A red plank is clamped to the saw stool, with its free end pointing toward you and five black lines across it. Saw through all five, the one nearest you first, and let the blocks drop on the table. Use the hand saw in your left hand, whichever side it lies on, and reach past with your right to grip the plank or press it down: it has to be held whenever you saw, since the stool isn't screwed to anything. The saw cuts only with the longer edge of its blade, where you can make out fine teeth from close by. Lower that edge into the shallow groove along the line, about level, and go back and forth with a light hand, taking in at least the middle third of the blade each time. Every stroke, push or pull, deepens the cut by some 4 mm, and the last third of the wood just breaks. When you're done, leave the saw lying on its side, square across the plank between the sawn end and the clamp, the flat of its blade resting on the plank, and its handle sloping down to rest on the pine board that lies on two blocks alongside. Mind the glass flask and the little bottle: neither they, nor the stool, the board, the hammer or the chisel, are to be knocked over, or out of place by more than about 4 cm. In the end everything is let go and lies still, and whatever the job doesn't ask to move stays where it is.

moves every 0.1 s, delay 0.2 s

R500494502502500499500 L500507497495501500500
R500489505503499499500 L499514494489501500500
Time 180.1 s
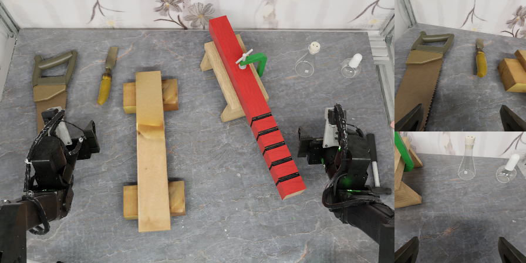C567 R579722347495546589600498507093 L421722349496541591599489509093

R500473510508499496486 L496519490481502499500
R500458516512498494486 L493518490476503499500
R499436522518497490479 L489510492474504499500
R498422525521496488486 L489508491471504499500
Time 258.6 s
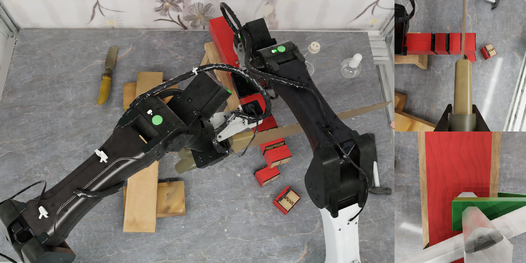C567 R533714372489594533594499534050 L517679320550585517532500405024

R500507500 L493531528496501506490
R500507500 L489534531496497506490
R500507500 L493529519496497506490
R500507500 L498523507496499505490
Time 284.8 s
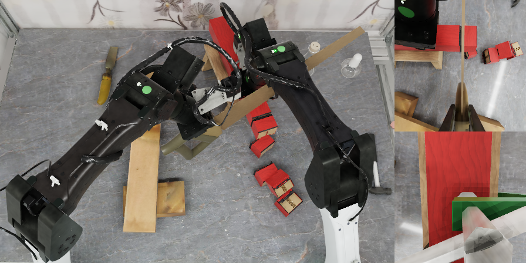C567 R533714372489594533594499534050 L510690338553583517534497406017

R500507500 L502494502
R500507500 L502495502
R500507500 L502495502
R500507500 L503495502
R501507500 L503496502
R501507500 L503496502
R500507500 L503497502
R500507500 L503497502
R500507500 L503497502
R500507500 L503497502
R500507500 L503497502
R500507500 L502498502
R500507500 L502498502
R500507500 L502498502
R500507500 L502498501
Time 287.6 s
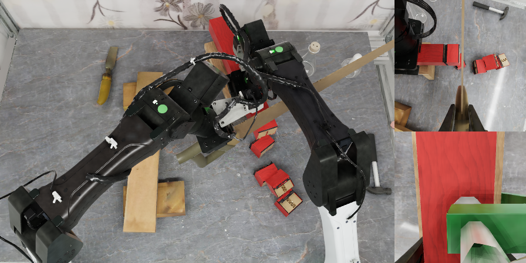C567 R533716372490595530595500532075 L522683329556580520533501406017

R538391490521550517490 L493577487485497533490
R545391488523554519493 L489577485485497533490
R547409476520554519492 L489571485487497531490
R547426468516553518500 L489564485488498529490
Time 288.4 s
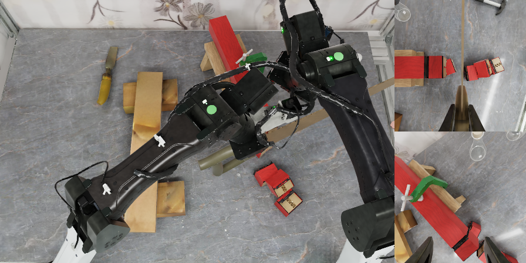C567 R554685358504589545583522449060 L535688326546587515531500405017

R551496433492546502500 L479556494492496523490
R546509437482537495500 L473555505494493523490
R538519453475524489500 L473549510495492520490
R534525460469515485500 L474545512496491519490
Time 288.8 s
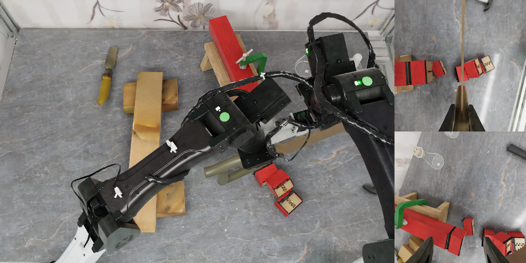C567 R567685344516591539546529416060 L539691320545589508524497403017

R527518472474508487500 L476540515497490516490
R521509481482503490500 L478536516498490515490
R517494481490500493500 L479535517499489514490
R514483481495499494500 L477535517498490515490
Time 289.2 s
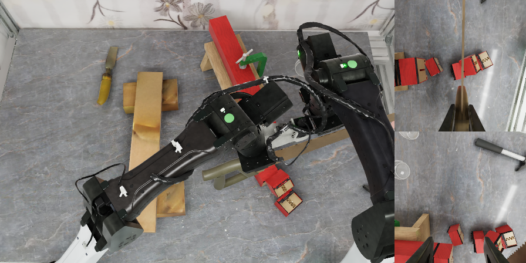C567 R572697342526595516532507406059 L539693318542590505522495403017

R511478482497498495500 L475537516498490516490
R510478481497498496500 L474537515498490517490
R510480481497498496500 L473538515498490518490
R509480481497498497500 L473539515498490518490
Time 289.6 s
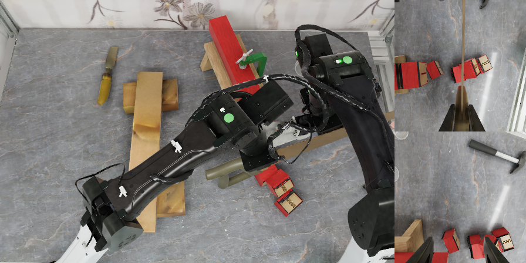C567 R574699342529595512531502405059 L540693319545589506522495403017

R509481481496498497500 L473539514498490518490
R508483480496498497500 L473538513498490518490
R508486479495498497500 L473535513498491517490
R507491479494499498500 L475526513500492514490
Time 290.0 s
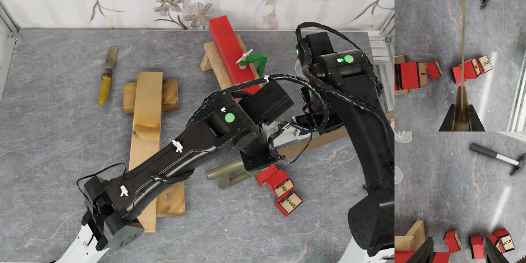C567 R574697343529595513531504405059 L540694319543590505523494403017

R506497484494500498500 L481509510503494509490
R504504488493500498500 L490494507505496504490
R500507500 L500489498504502500490
R495506513504501502500 L514488480500510497490
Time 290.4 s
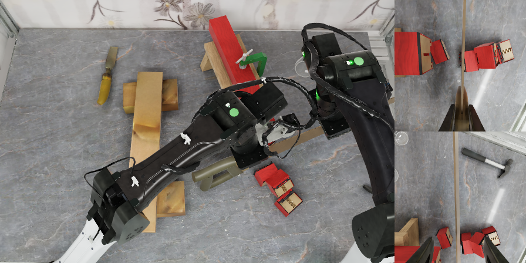C567 R577692336532594508533497406059 L532705326528596508537497407017

R494506517506501502500 L520488471498512495490
R494506517506501502500 L517488475497511495490
R494506516506501502500 L510490485497508495490
R495506513504500502500 L502490496498504496490
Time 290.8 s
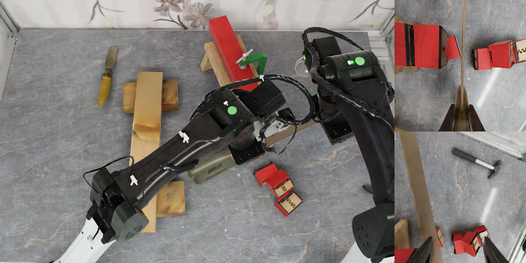C567 R577692334533594505533494406059 L531705326525596511537501407017

R496505509503501501500 L498492502500501497490
R497503505 L497493503
R498501502 L498494502
hold
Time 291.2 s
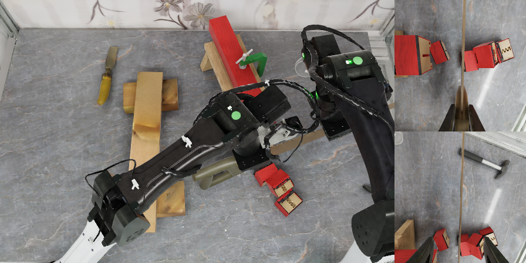C567 R577694337532594509533497406059 L534703323529596508532498405017

L500505500
L501507500
L500507500
L500506500
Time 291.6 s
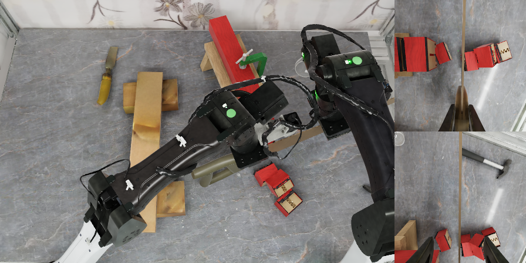C567 R577694337532594509532498405059 L533700323530595509532498405017

L500506500
L501504500
L501502501
hold
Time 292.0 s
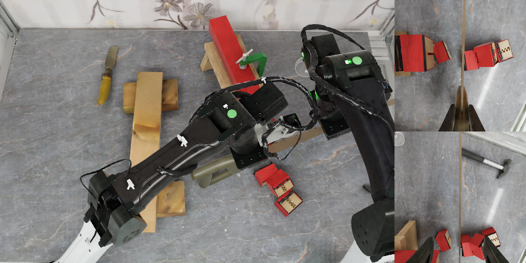C567 R577694337532594509532498405059 L533702323530595508532498405017

hold
hold
hold
R501505500500499501481
R503510501500499501481
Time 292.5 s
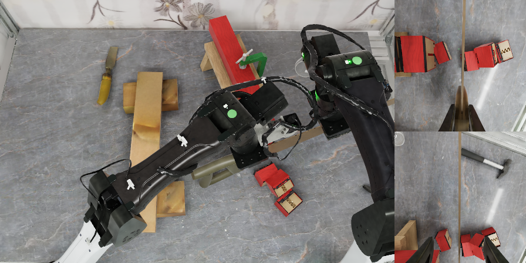C567 R577694337532594509532498405059 L533702323530595508532498405017

R504512501500499500464
R505509503501500500474
R504504503502499500471
R505502503502499500484
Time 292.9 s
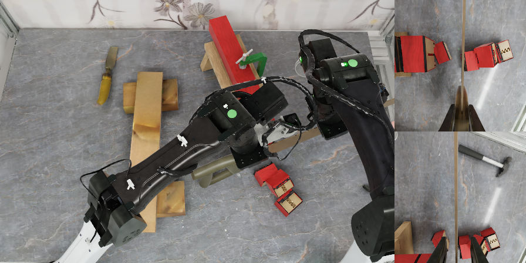C567 R576697336532595507532496405029 L533702323530595508532498405017

R505500502
R506498501
R506498500
R506497500
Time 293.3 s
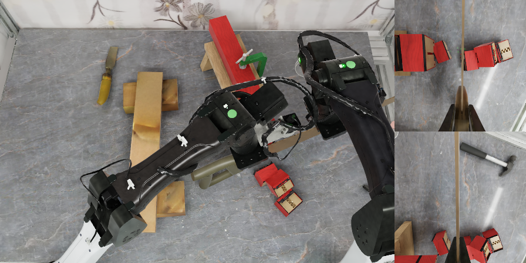C567 R576699337531595508533497406002 L533702323530595508533498406017

R506497500 L501500500500501500518
R506496499 L501500500501501500518
R505496499 L501500500501501500515
R498495499 L499502499
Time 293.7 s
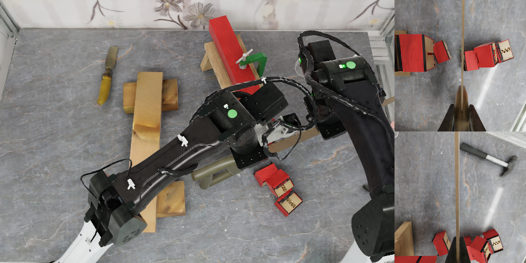C567 R577699338532594508533497405002 L533702323530595508533498405025

R492495499501499504498 L497502499
R492495499501499504499 L497502498
R494495499501499504498 L496502498499500501519
R494495499501500504499 L495502498499499500519
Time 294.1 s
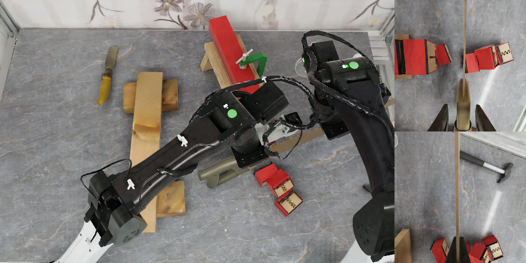C567 R580700338535593508532496405002 L534702324531595509532499405033

R495495499501500503498 L492501497501500496510
R496496500 L491496497503500492500
R498498500 L492489499505500485500
L497482504508499480500
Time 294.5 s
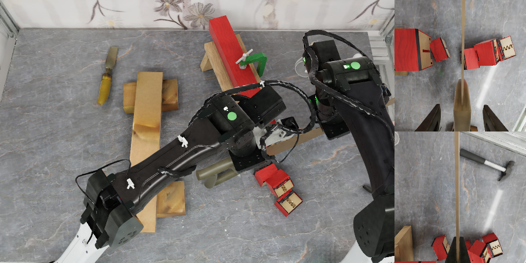C567 R579699338533594509532497405002 L532705323529596507532498405052

L498485505509500476500
L500489505509500474500
L501493505510501472500
L504494507511501470500
